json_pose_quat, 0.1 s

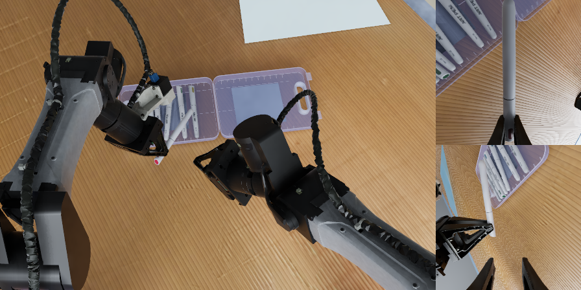R 320 20 130, 43 61 -66, -43 -50 -75, 32. L 373 100 101, -13 -47 -87, -50 -73 47, 12. Camera 76 22 798, 39 -4 -92, -10 -99 0
{"right": {"position": [0.320, 0.020, 0.130], "rotation": [0.395, -0.860, 0.302, -0.114], "gripper": 0.032}, "left": {"position": [0.373, 0.100, 0.101], "rotation": [0.252, 0.930, -0.267, 0.001], "gripper": 0.012}}

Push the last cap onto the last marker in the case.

{"right": {"position": [0.306, -0.004, 0.114], "rotation": [0.353, -0.876, 0.299, -0.132]}, "left": {"position": [0.395, 0.095, 0.101], "rotation": [0.170, 0.970, -0.171, -0.037], "gripper": 0.000}}
